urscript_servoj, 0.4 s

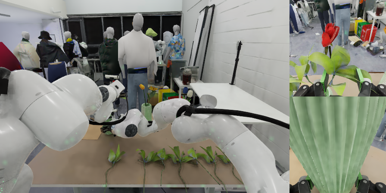R joints 32 63 18 -54 -133 169 121, 676 242 44, 75 56 -35, 60 -80 0, 73. L joints 77 -35 -96 -129 -17 197 -21, 676 168 271, 94 0 -34, 0 -100 0, 57. Camera -304 -32 606, 94 1 -33, 1 -100 -1
servoj([0.5499, 1.1060, 0.3171, -0.9460, -2.3200, 2.9490, 2.1104]) # right
rq_move(32) # right
servoj([1.3516, -0.6074, -1.6758, -2.2510, -0.2910, 3.4375, -0.3748]) # left
rq_move(81) # left

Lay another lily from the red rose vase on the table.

rq_move(155) # right
servoj([1.1320, -0.5951, -1.4235, -2.1562, -0.3046, 3.2064, -0.3051]) # left
rq_move(202) # left
